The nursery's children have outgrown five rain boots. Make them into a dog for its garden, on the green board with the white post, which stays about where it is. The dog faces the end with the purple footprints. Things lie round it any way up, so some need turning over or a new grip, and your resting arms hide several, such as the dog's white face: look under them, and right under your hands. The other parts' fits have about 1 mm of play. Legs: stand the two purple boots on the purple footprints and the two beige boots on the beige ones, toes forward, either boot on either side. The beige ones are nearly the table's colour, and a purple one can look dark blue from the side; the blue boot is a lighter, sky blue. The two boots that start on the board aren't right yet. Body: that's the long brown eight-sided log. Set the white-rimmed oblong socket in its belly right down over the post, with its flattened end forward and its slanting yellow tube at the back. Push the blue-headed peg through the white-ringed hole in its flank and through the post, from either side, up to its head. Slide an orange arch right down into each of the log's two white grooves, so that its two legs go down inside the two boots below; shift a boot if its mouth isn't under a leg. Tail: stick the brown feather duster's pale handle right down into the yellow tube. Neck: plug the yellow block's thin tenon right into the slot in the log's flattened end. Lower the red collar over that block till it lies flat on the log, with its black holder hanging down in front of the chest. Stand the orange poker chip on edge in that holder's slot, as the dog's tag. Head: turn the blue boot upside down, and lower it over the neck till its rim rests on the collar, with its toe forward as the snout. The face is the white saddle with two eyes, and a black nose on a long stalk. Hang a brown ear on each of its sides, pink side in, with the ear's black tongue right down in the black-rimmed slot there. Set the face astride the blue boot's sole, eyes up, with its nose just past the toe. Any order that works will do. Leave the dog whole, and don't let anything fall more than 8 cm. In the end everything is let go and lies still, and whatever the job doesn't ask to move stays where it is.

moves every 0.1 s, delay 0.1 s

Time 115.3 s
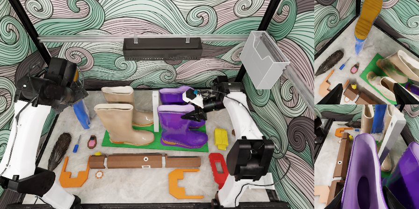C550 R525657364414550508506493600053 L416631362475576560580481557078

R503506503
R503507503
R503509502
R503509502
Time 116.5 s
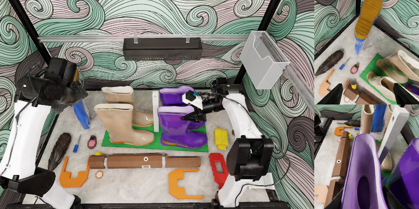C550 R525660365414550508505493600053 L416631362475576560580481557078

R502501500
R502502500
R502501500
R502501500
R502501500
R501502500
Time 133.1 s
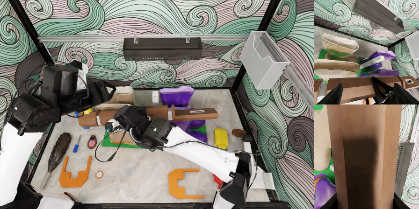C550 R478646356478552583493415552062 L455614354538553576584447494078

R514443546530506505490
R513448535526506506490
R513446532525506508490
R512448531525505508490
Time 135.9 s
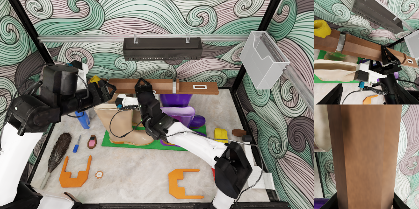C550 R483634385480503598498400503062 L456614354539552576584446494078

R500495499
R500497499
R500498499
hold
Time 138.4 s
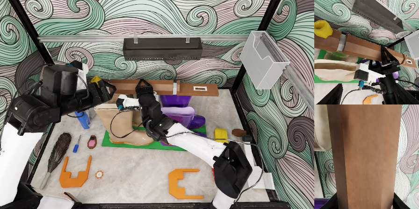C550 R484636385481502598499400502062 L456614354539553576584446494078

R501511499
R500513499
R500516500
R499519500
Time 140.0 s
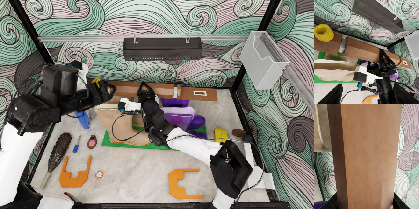C550 R484639385480495598504400496062 L456614354539553576584446494078

R498531503494501496490
R498531503494501496490
R498531503493501496490
R498531503493501496490
R498530503493501496490
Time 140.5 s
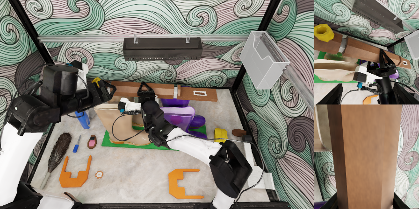C550 R484639385480494598504400495062 L456614354539553576584446494078

R498530502493501495490
R498530502493501495490
R498530502492501495490
R498530502492501495490
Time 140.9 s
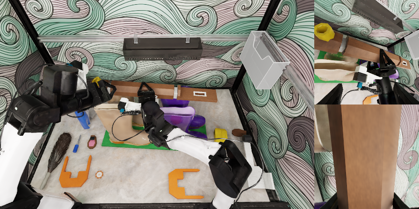C550 R484639385480493598505400494062 L456614354539553576584446494078

R498530503492501494490
R498530503492501494490
R498530503492501494490
R498530502492501494490
R498530502492501494490
R498529503492501494490
R500500500500500500490
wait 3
R499502500497500498490
R499502501495500497490
R498503502493500495490
R498503503491500494490
R498496502494500496490
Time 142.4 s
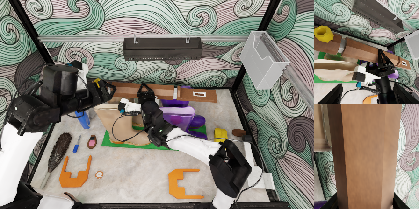C550 R484643385481499598501400500062 L456614354539553576584446494078

R499477500
R499477500
R499477500
R499477500
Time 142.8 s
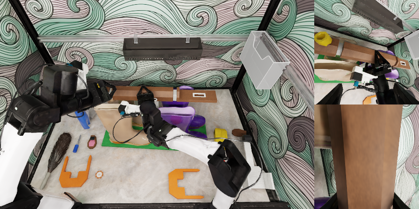C550 R484646385482504598498400503062 L456614354539553576584446494078

R499477500
R499478500503499502490
R499477500503499502490
R500477500504499502490
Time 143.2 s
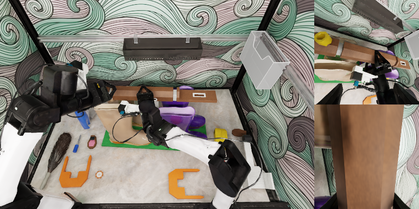C550 R484646385482505598498400505062 L456614354539553576584446494078

R500477500504499502490
R499478499504498502490
R499478499504498502490
R500478499505498502490
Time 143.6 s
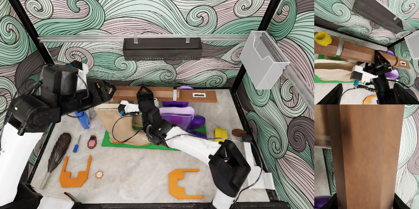C550 R484646385482506598498400506062 L456614354539553576584446494078

R500478499505498502490
R500479499505498502490
R499478499505498502490
R499479499505498502490
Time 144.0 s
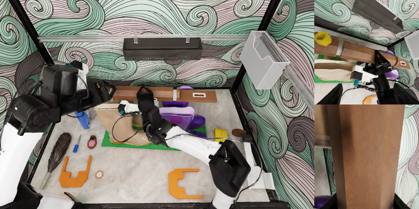C550 R484646385482507598497400507062 L456614354539553576584446494078

R499479499505498502490
R499479499505499502490
R500479499505499502490
R500479499505499502490
R499479499505498502490
R499480499505498502490
R500480499505499502490
R500480499505499502490
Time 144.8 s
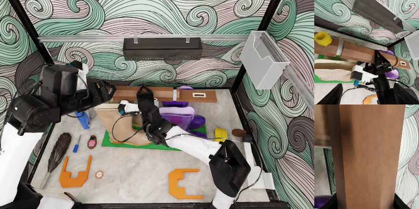C550 R484646385482508598497400507062 L456614354539553576584446494078

R500481499505499502490
R499481499505499502490
R499481499505499502490
R500482499505499502490
R500482499505499502490
R499482498505499502490
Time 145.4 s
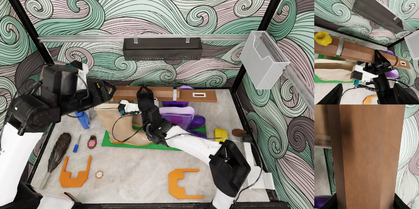C550 R484646386482508598497400508062 L456614354539553576584446494078

R500482499505499502490
R500483499505499502490
R499483499505499502490
R500483499505499502490
R500483499505499502490
R500483499505499502490
R500483499505499502490
R500483499505499502490
R500483499505499502490
R500486499505499502490
R499488499505499502490
R499490499505499502490
R499493499505499502490
R499495499504499502490
R499498499504499502490
R499500500504500502490
R499503500504500501490
R499505500504500502490
R499507500504500502490
R499507500504500502490
R499507500504500502490
R499507500504500502490
R499507500504500502490
R499507500504500502490
R499507500504500502490
R499507500504500502490
R499507500504500502490
R499507500504500502490
R499507500504500502490
R499507500504500502490
R499507500504500502490
R499507500504500502490
R499507500503500502490
R499506500
R499506500502500501490
R499506500501500501490
R499508499
R499510499
R499510500
R499510499
R499510499
R499510499
R499510499
R499510500
R499510500
R499510499
R499510499
R499510499
R499510500
R499510499
R499510499
R499506499
R499502499
R499498499
R499495499
R499495499
R499495499
R499495499
R499495499
R499495499
R499495499
R499495499
R499495499
R499495499
R499495499
R499495499
R499495499
R499495499
R499497499
R499500499
R499503499
R499505499500500501490
R499508499501500501490
R499510499502500502490
R499510499
R499510499
R499510499
R499510499
R499510499
R499510499
R499510499
R499510499
R499510499
R499510499
R499510499
R499510499
R499510499
R499506499
R499501499
R499497499
R499492499
R499492499
R499492499
R499493499
R499493499
R499493499
R499493499
R499493499
R499493499
R499493499
R499493499
R499493499
R499493499
R499493499
R499495499501500501490
R499497499
R499500499
R499502499
R499504500
R499506500
R499508499
R499510499502500502490
R499510499
R499510499
R499510499
R499510499
R499510499
R499510499
R499510499
R499510499
R499510499
R499510499
R499510499
R499510499
R499510499
R499505499
R499500499
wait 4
R499501499502500501519
R499502499501500501519
R499503500501500502517
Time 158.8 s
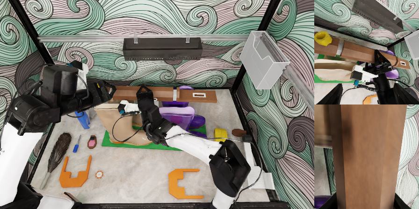C550 R483643386481506598495400505072 L456614354539553576584446494078

R502523499496502504500
R504539499492503503500
R504559501487504500500
R503575504483505498500
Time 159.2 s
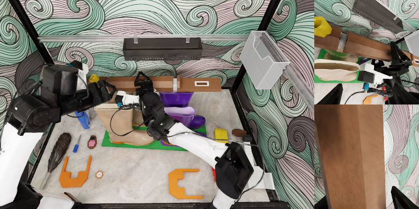C550 R483626384477490597501401490081 L456614354539553576584446494078

R501583506480505497500
R501583507480505497500
R501580506481505497500
R500571505483504497500
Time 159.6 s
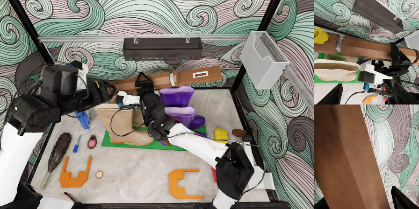C550 R483629385478492597500400492081 L456614354539553576584446494078

R500555503487502498500
R501535501491501501500
R501519499495501502500
R500519499495501500500
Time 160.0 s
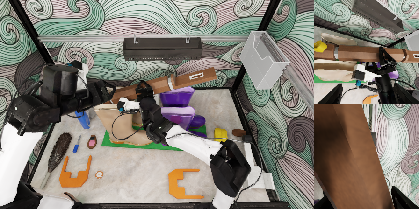C550 R483640386481501598499400501081 L456614354539553576584446494078

R501519500495501498500
R502519500495501496500
R502519501495501495500
R502518501495501495500
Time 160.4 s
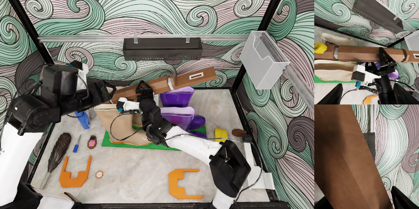C550 R483640385480500598503400501081 L456614354539553576584446494078

R502517501495501495500
R502517502495501496500
R502516502495501496500
R502516502495501496500
R502516502496501496500
R502515502496501496500
R502515502496501496500
R502517502495501496500
R502517502495501496500
R502517502495501496500
R502515502495501496500
R502513502495501496500
R502511502496501496500
R502509502496501496500
R502508502496501496494
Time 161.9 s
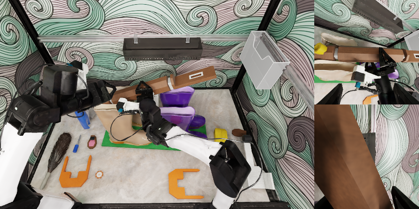C550 R483641385480500598502400501081 L456614354539553576584446494078

R502506502496501497494
R502504502496501497492
R502503502496501497490
R502501502497501497490
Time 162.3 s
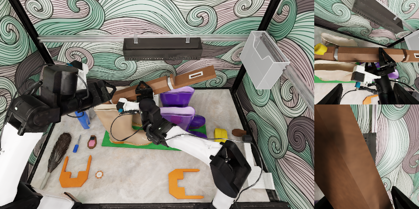C550 R483641385480502598501400502081 L456614354539553576584446494078

R502501502497501498490
R502500502497501498490
R502499502
R502498502
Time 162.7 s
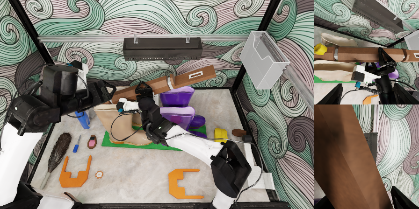C550 R483641385480504598499400504080 L456614354539553576584446494078

R502498502
R502498502
R502498502
R502498502
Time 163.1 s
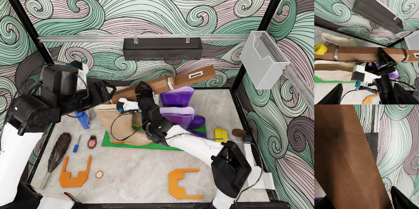C550 R483641385481505598498400504079 L456614354539553576584446494078

R501498502
R501498501
R501498501
R501498501
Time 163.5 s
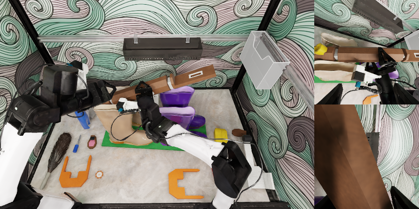C550 R483641385481506598497400506079 L456614354539553576584446494078

R501498501
R501498501
R501498501
R501498501
R501498501
R501498501
R501498501501500501514
R501498501501500501505
R501496501
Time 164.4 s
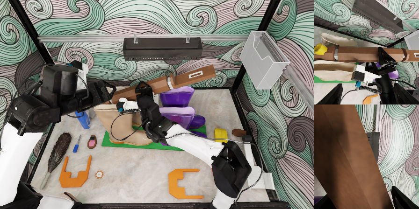C550 R484641385482507598498400507085 L456614354539553576584446494078

R497493498
R497492498
R497491498
R497489498
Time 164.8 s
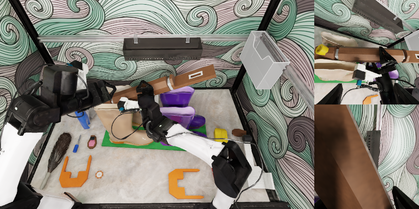C550 R484642386482507598499400507084 L456614354539553576584446494078

R497488498
R497487498
R497486498
R497486498503499500500
R497486498503499500500
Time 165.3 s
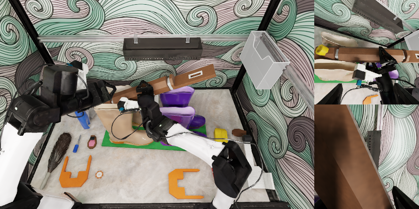C550 R484642386482508598498400508084 L456614354539553576584446494078

R497485498503499500500
R497485498503499501500
R497485498503499501500
R497485498504499501500
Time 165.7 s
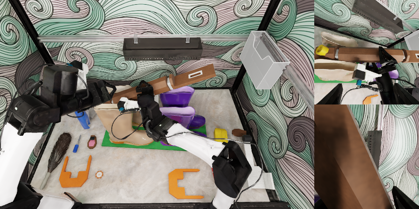C550 R484642386482509598497400509084 L456614354539553576584446494078

R497485498504499501500
R497486498504499502500
R497486499504499502500
R497486499504499503500
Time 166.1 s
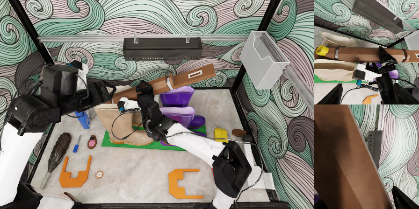C550 R484642386482510598496400509084 L456614354539553576584446494078

R498487499504499503500
R498487499504499503500
R499489499503499503500
R499490499503499503500
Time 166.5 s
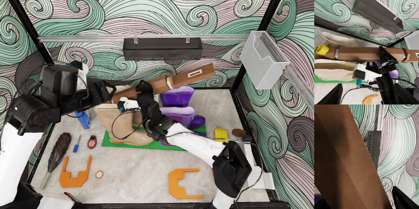C550 R484641386482509598495400508084 L456614354539553576584446494078

R499491499502499503500
R499493499502499503500
R499494499502500503500
R499495499
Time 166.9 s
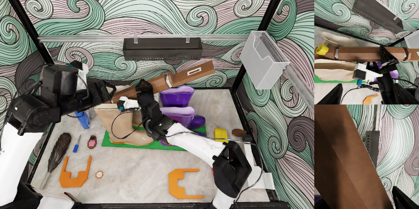C550 R484640386482507598496400507084 L456614354539553576584446494078

R500496500
hold
hold
hold
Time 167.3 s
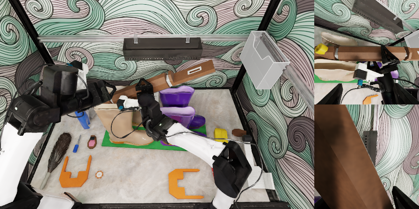C550 R484638386482505598498400505084 L456614354539553576584446494078

R499501500499499496500
R498501500498499492500
R497502500497499488500
R496506500496498484500
R495512500495498482492
R494517500494498480493
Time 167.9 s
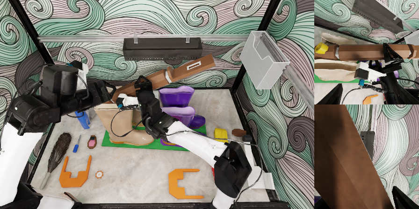C550 R483635386481505598493400504083 L456614354539553576584446494078

R494520500494498479490
R494520500494498479493
R494522499493498478492
R493522499493498477493
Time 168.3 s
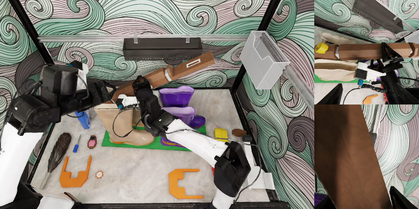C550 R483634386481508598481402505076 L456614354539553576584446494078

R493524498493498477492
R494526498492498476493
R495528498492499479492
R496529499493499483490
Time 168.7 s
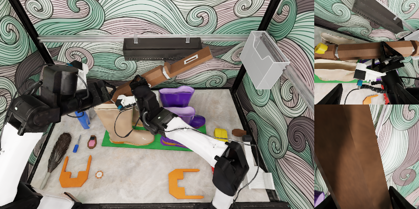C550 R482632386481511598469405505072 L456614354539553576584446494078

R497531499493499485504
R498531499493500487500
R498531499493500487500
R498531499493500488490
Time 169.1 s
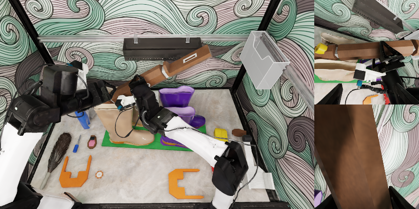C550 R481632386481512598466406505071 L456614354539553576584446494078

R498530499493500489490
R498526499494499491490
R500521499495500492491
R501515499496500495492
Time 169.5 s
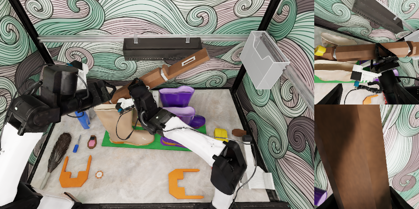C550 R480636386482516597460409508068 L456614354539553576584446494078

R502510500498500497460
R502506500
R501503500
R501498501
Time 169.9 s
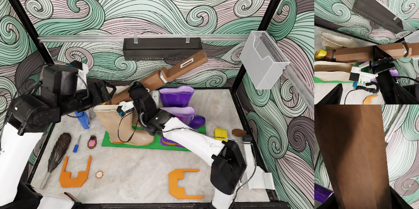C550 R481641386482520596456411511068 L456614354539553576584446494078

R501495501
R501495501
R501495501
R500495500
R500495500
R500495500
R500495500
R500495500
R499496500
R500495500
R499496500
R500496500
R500496500
R500496500
R502493499501500505490
R504491499502500510490
R505487498503501514490
R507483497504501518490
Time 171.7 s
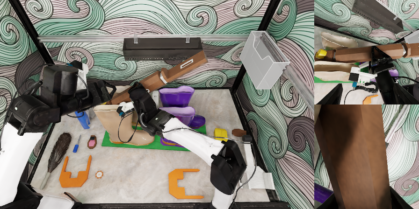C550 R481641386482520596457410510067 L456614354539553576584446494078

R509477497505501520490
R510472496506501522490
R511466496507501523490
R512464496507501524490
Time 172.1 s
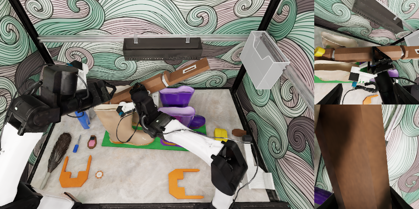C550 R481642386481517597466406509067 L456614354539553576584446494078

R513463496507501525490
R514461496508501526490
R514462495508501526490
R514464495509502526490
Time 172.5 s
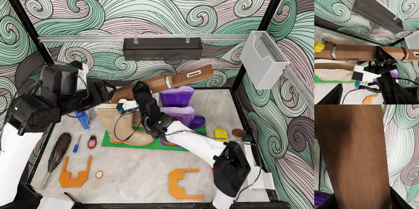C550 R482639385480511597480402507067 L456614354539553576584446494078

R513469495508502525490
R513475496508501524490
R514479496507502524490
R515479496507502524490
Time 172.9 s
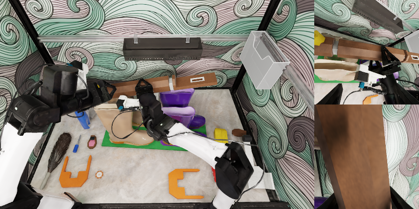C550 R484636385479503598497400503067 L456614354539553576584446494078

R513476496506501520490
R512475496506501516490
R511477497504501512490
R510479497504501510490
